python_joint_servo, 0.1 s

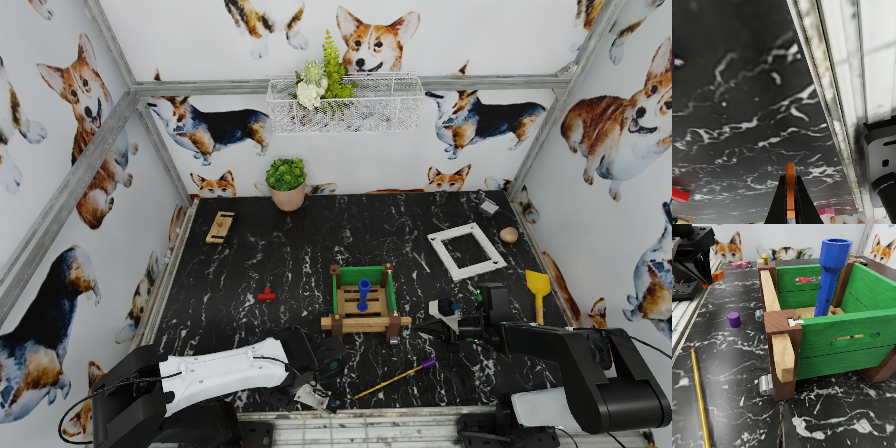R joints 3 79 17 8 -68 -51, 212 -139 83, 17 93 -31, 98 -18 -1, 0. L joints -65 75 43 -67 -12 48, 95 180 65, 12 23 -97, -91 41 -2, 5. Camera -130 61 891, 64 -1 -76, -3 -100 -1
right.servo_j([0.046, 1.378, 0.303, 0.148, -1.189, -0.886])
right.gripper.move(0.000)
left.servo_j([-1.126, 1.302, 0.745, -1.162, -0.203, 0.834])
left.gripper.move(0.005)

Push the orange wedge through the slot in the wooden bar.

right.servo_j([0.043, 1.351, 0.302, 0.126, -1.180, -0.876])
left.servo_j([-1.030, 1.277, 0.880, -1.278, -0.137, 0.851])
left.gripper.move(0.000)
